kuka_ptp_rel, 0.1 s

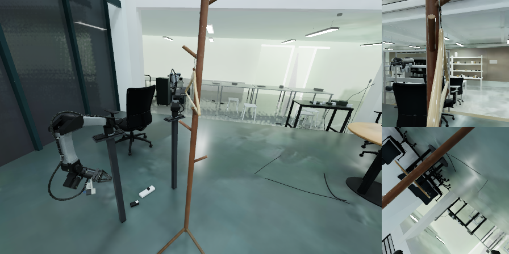R joints -56 160 72 -37 -61 -2, 257 -431 716, 57 72 -40, -68 13 -72, 60. L joints -33 70 27 68 0 0, 308 110 1225, 76 -49 43, -55 -84 0, 92. Camera 1148 -680 1417, -63 67 -38, 71 70 5

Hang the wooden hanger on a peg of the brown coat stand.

R: GRIP(60.0)
L: PTP_REL {A1 0.00, A2 -0.34, A3 -0.19, A4 -0.08, A5 0.00, A6 0.00}
L: GRIP(93.2)
